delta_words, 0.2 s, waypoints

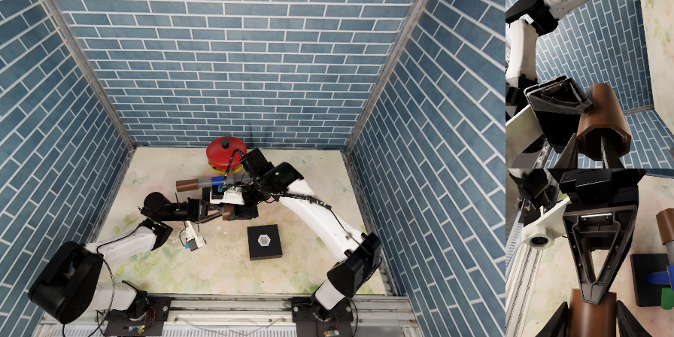R -61 630 335, -65 76 -5, -14 -5 99, 45. L -89 635 336, 100 -8 -2, 8 94 32, 20. Camera 899, 1 78 63, 100 -2 0

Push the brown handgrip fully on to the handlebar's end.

R right 4 down 2 away 3 tipaway 1 cw 1 tipright 1 close 45 L left 38 down 4 away 4 tipaway 1 ccw 1 close 1
